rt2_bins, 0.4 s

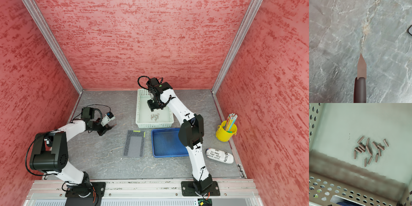R 427 -69 163, 27 11 -96, 40 -92 0, 56. L 349 237 53, 38 -45 -81, -78 -63 -2, 9. Camera -133 -58 888, 64 -1 -77, -1 -100 0

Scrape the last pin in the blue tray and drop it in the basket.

0 128 128 128 128 128 128 103 128 128 128 128 128 127 255
